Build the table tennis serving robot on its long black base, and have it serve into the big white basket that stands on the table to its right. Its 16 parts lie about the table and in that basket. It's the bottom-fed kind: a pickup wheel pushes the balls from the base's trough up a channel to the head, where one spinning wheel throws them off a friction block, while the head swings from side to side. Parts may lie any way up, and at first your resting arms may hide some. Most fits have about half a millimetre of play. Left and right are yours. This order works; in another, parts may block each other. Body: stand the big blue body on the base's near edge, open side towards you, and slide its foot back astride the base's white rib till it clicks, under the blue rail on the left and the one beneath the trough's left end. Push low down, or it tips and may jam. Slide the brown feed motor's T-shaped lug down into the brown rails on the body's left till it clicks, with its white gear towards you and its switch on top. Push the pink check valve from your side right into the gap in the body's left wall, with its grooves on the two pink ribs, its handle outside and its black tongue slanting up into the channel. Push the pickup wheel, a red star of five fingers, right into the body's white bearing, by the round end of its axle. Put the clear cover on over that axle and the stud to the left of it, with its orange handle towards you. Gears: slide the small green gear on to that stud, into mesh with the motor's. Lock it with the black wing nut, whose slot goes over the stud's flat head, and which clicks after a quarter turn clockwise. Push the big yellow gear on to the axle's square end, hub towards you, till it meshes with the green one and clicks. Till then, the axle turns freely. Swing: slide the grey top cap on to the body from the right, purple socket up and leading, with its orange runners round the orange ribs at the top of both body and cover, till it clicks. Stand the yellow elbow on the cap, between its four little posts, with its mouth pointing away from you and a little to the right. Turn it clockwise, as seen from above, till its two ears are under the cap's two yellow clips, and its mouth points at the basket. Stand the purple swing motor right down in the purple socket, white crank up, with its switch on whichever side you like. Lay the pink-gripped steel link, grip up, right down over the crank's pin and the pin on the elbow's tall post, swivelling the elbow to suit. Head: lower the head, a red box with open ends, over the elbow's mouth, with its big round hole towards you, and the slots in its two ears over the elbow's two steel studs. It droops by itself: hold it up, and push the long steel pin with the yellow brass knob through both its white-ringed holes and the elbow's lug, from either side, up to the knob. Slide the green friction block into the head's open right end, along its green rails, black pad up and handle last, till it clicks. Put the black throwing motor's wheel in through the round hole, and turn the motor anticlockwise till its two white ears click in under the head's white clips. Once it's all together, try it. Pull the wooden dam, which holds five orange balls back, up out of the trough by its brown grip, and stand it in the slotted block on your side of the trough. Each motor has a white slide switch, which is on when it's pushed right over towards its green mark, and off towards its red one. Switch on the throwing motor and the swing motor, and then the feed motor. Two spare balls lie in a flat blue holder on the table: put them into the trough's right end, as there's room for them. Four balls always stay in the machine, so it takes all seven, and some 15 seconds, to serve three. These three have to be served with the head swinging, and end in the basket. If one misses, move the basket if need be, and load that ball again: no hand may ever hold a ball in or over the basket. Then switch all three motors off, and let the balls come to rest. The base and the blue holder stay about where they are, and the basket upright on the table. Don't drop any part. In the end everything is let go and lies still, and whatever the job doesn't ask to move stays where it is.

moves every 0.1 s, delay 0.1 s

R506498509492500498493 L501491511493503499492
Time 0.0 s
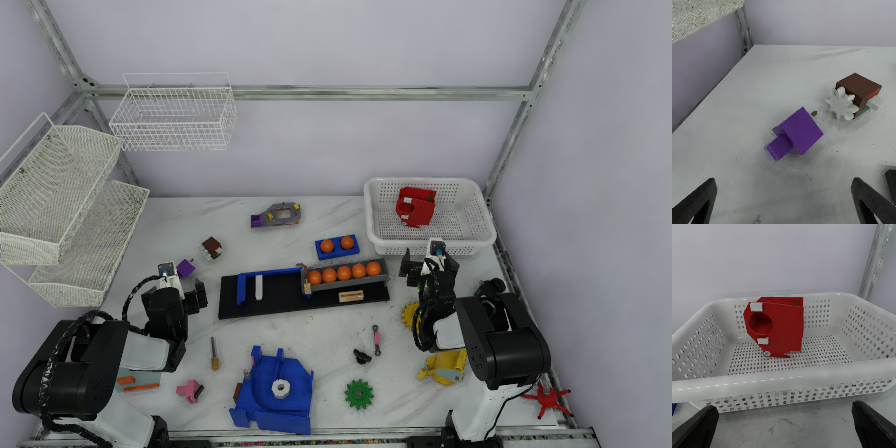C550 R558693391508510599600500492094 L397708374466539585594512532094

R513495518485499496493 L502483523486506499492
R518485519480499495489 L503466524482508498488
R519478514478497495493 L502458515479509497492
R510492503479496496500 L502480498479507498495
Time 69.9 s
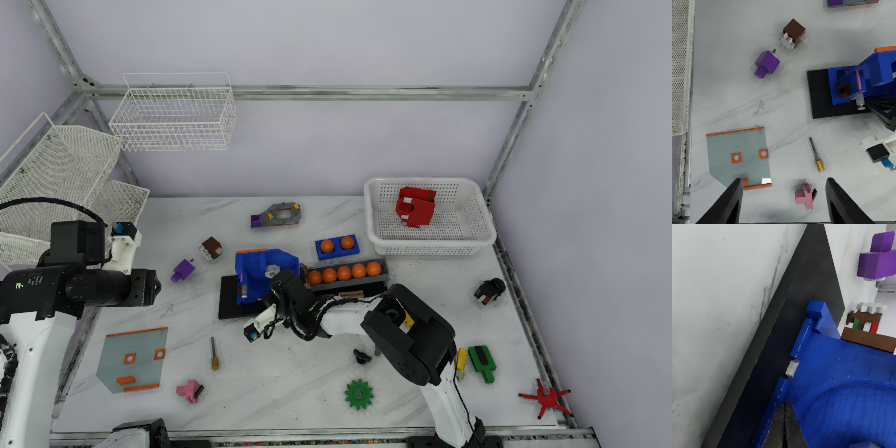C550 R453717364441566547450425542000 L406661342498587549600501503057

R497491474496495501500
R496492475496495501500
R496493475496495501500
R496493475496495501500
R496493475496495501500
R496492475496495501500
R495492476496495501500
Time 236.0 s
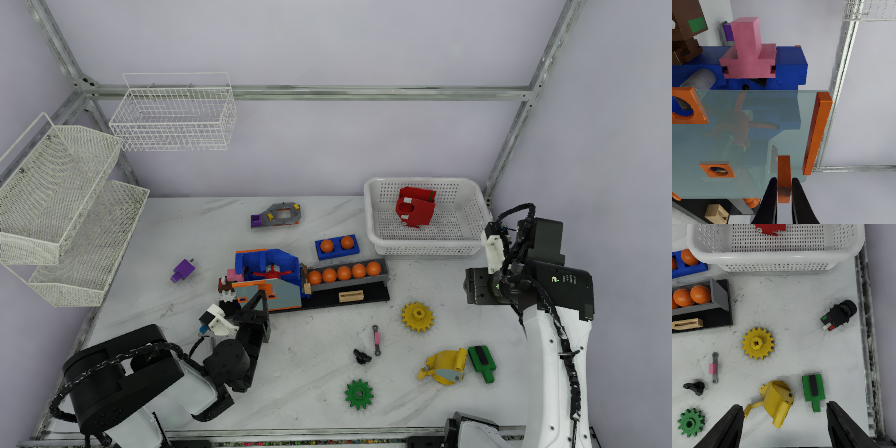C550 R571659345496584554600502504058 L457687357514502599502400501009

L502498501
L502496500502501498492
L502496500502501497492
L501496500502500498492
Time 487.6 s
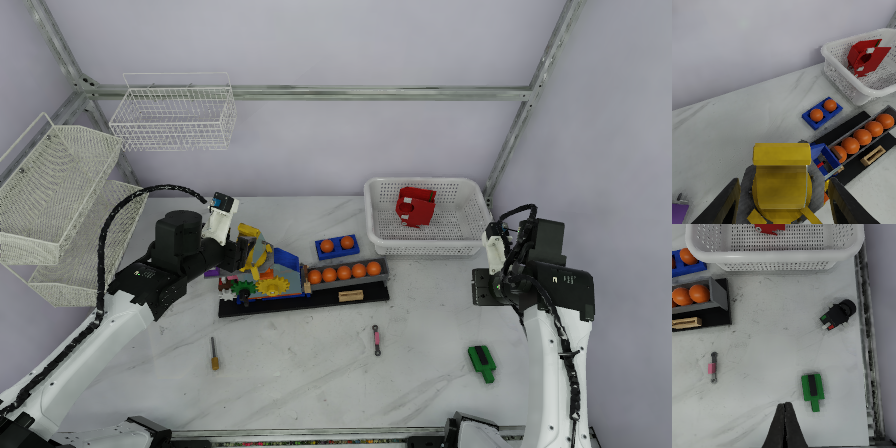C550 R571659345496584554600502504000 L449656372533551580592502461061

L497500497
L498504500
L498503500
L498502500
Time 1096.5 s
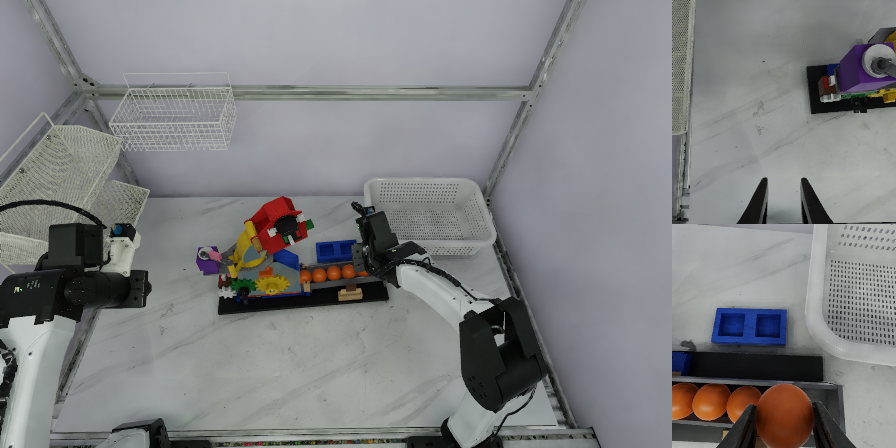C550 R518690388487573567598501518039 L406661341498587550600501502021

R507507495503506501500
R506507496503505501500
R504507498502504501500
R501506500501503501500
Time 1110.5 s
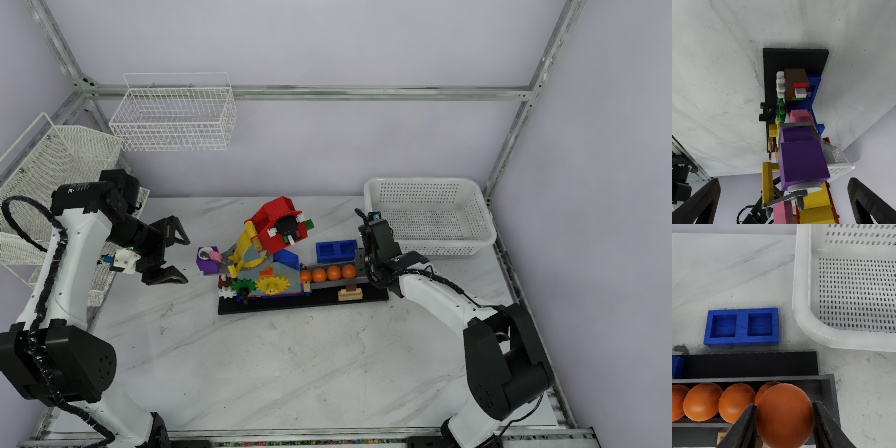C550 R520692386490571570599502512039 L419668361542589517483490598089

hold
hold
hold
hold
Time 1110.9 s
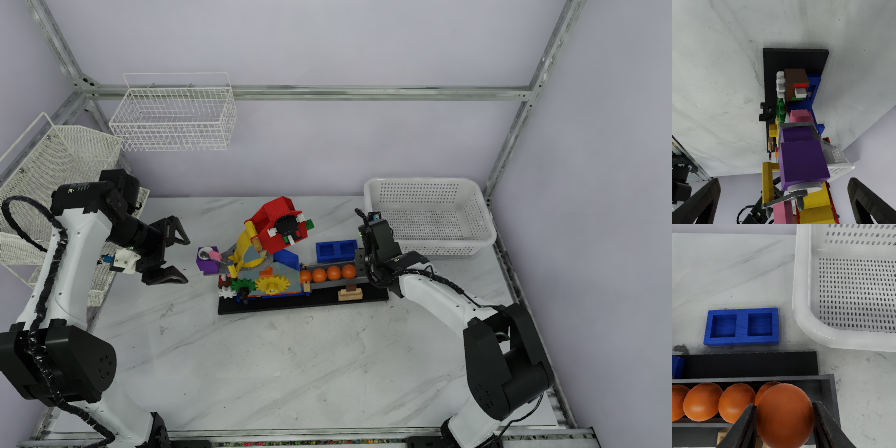C550 R520692386490571570599502512039 L419668361542589517483490598089

hold
hold
hold
hold
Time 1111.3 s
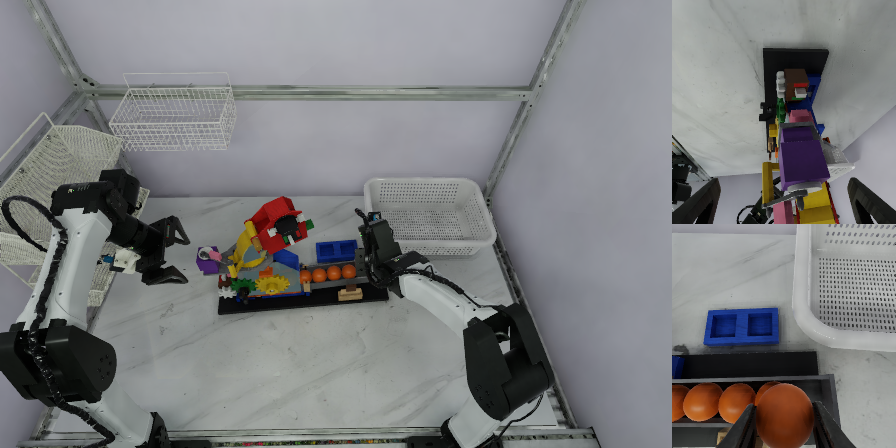C550 R520692386490571570599502512039 L419668361542589517483490598089

hold
hold
hold
hold
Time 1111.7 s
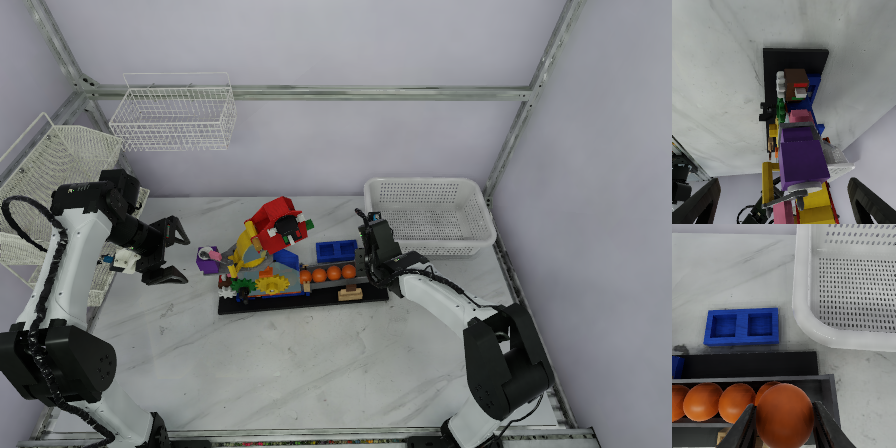C550 R520692386490571570599502512039 L419668361542589517483490598089

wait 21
L503505501
L505510503
L506514504
L507515504
L505512504501501500500
L503507503
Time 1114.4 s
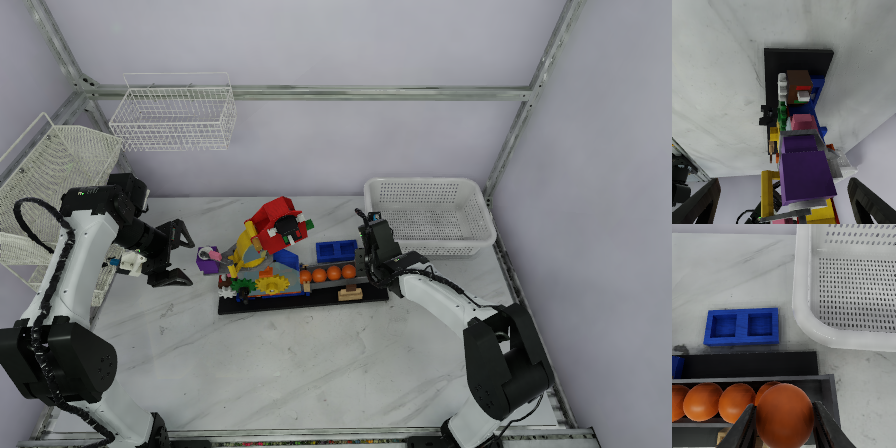C550 R520692386490571570599502512039 L421672362543589515484491598089

L503506503
L504508502
L505510502
L505510501
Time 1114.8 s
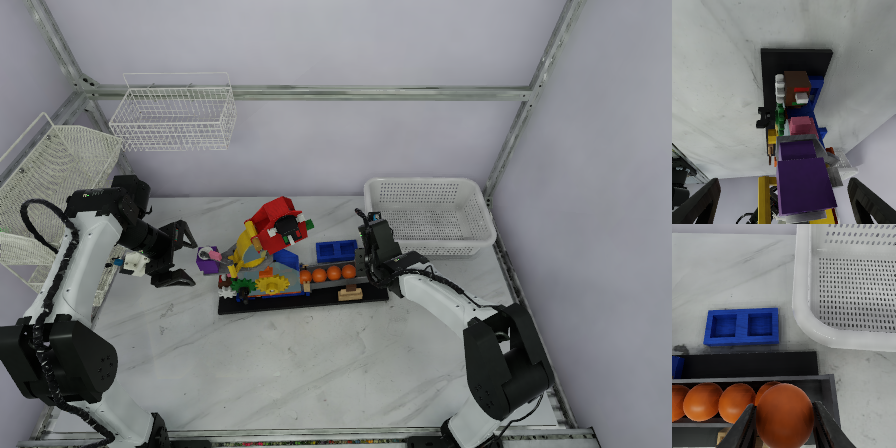C550 R520692386490571570599502512039 L422674363543589515484491598089

L504506501
L502503501
hold
hold
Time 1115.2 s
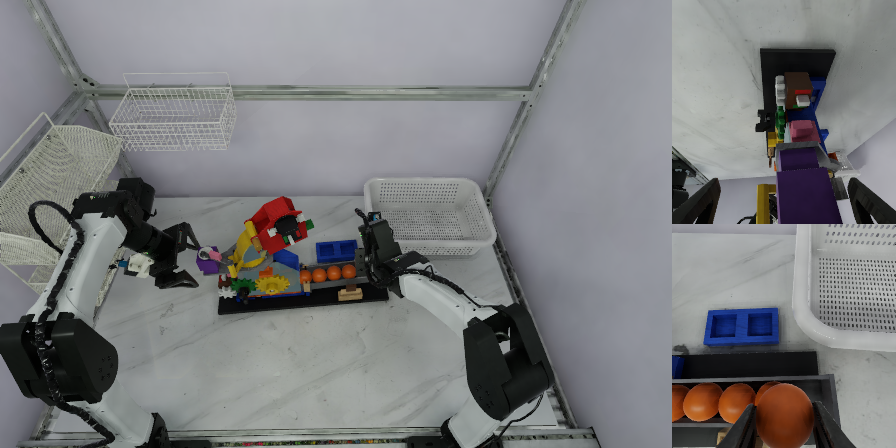C550 R520692386490571570599502512039 L422675363543589515484491598089

hold
L501500498
L501500498
L501499498
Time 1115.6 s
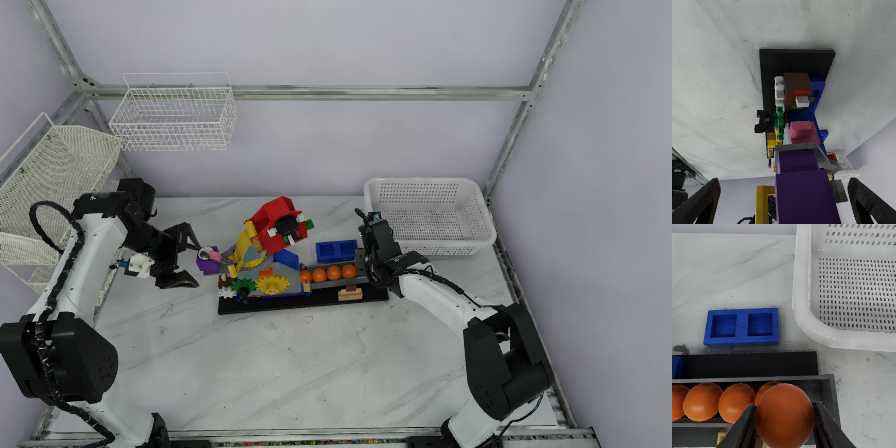C550 R520692386490571570599502512039 L422676363543589515484491598089

L501498499
L501498498
L501497498
L500498498
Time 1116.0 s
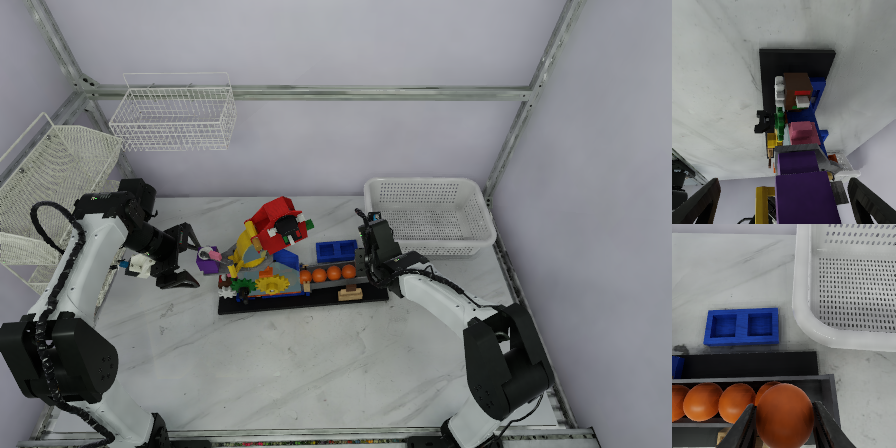C550 R520692386490571570599502512039 L422676364543589515484491598089

L500498498
L500497498
L500498498
L500498498
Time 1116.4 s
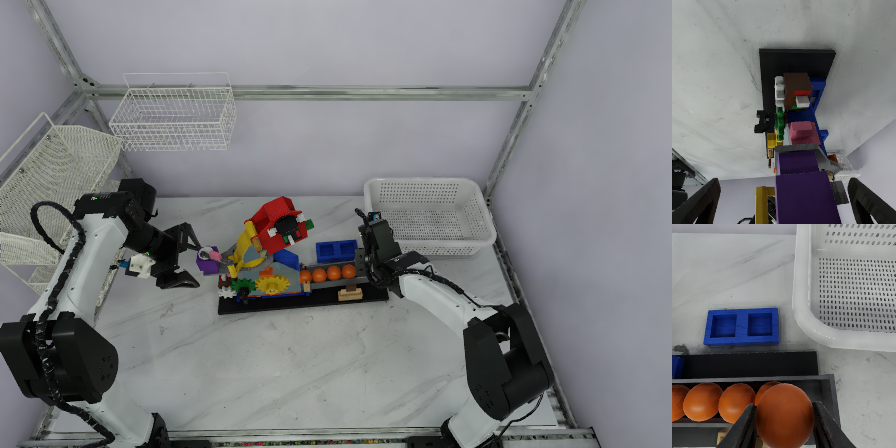C550 R520692386490571570599502512039 L422676364543589515484491598090

L500497498
L500497498
L500497498
L500498498
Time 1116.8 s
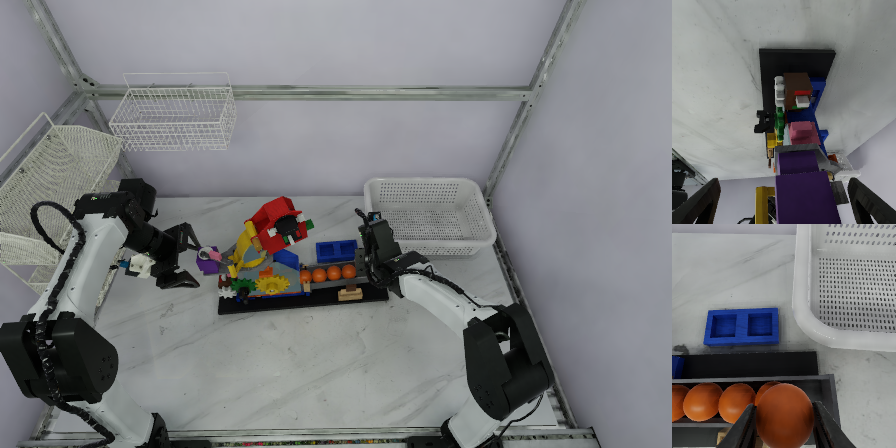C550 R520692386490571570599502512039 L422676364543589515484491598090

L500497498
L500498498
L500498498
L500498498
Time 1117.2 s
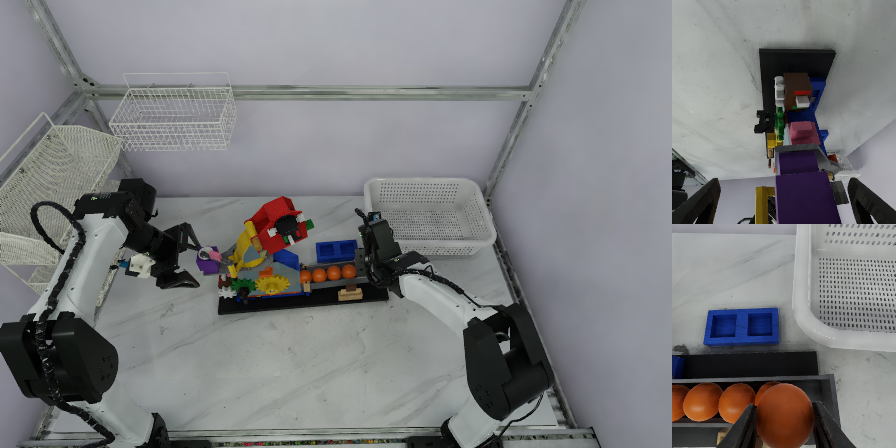C550 R520692386490571570599502512039 L422676364543589515484491598090

L500497498
L500497498
L500498498
L500498499
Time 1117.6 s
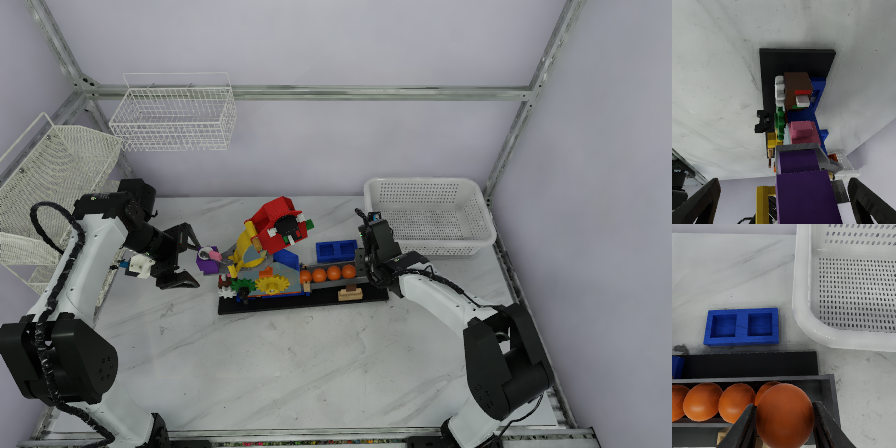C550 R520692386490571570599502512039 L423676363543589515484491598090

hold
hold
hold
hold
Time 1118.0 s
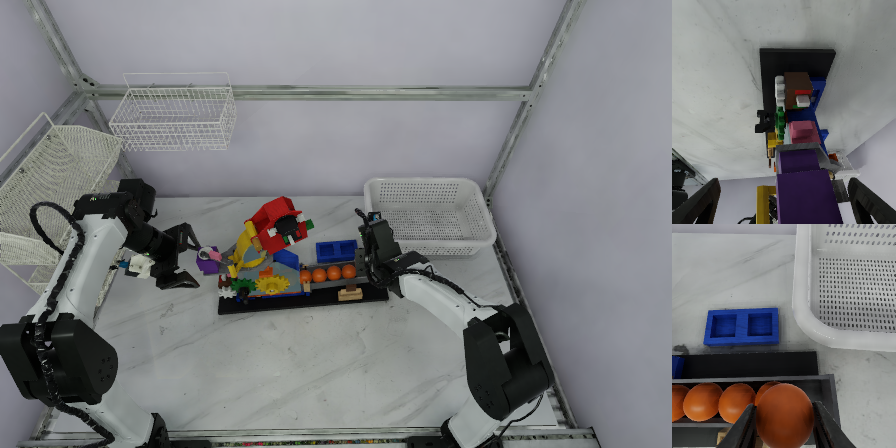C550 R520692386490571570599502512039 L423676363543589515484491598090

hold
hold
hold
hold
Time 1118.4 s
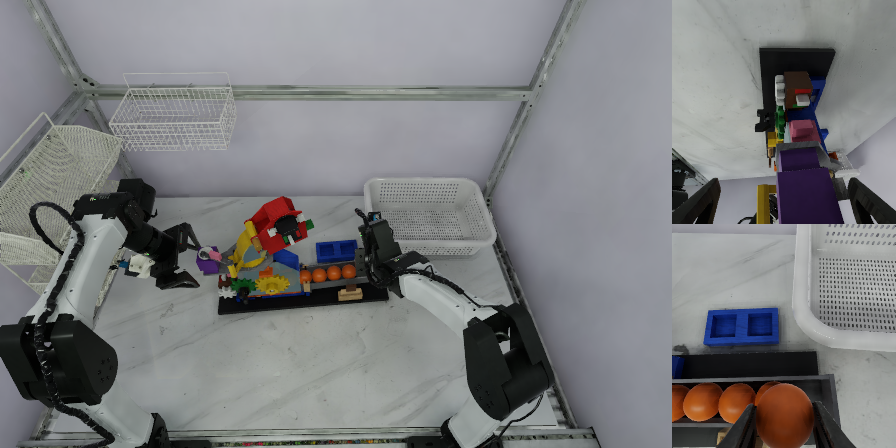C550 R520692386490571570599502512039 L423675363543589516484490598090

hold
hold
hold
hold
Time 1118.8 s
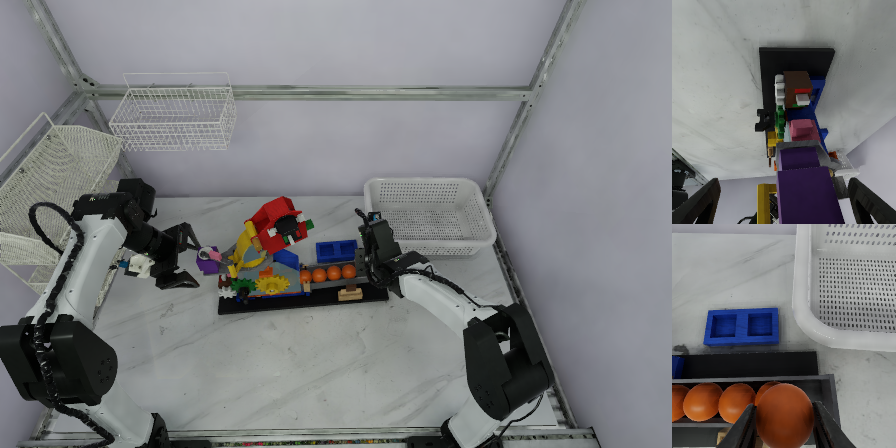C550 R520692386490571570599502512039 L423675363543589516484490598090

hold
hold
L503500500
L506500501
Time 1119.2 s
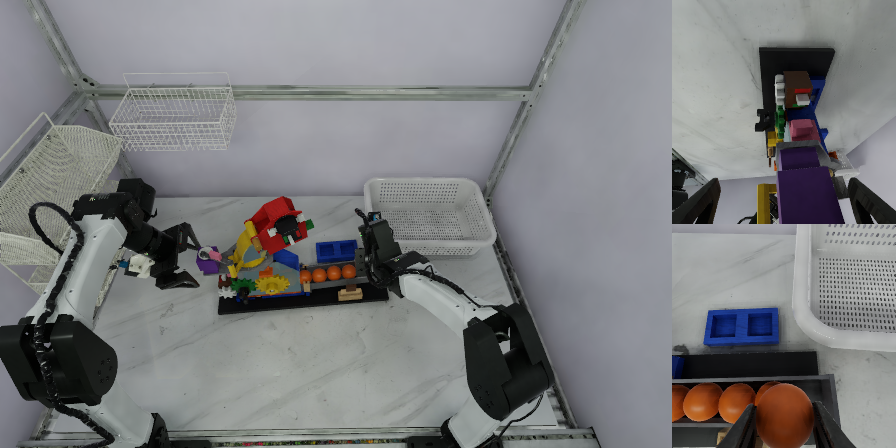C550 R520692386490571570599502512039 L423675363543589516484490598090

L509500501
L509500502
L508500502
L509500502
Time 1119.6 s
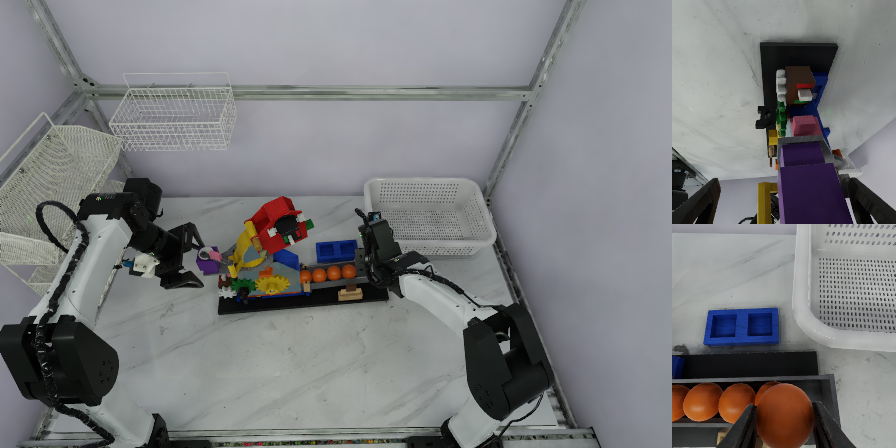C550 R520692386490571570599502512039 L425675363542589515484490598090

L512500502
L515500503
L518500503502502497500
L520500503502502496500
